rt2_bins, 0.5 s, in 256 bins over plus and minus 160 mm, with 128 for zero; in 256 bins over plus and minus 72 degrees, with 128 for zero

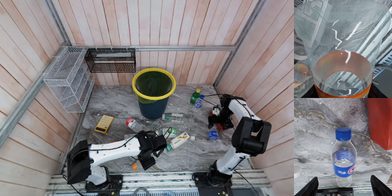R 270 -392 97, -14 2 -99, -12 -99 0, 83. L 82 76 105, -2 0 -100, -87 -50 1, 58. Camera -121 69 891, 63 -2 -77, -3 -100 0

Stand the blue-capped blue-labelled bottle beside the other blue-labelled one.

0 120 130 85 128 127 128 26 177 119 192 116 108 130 113
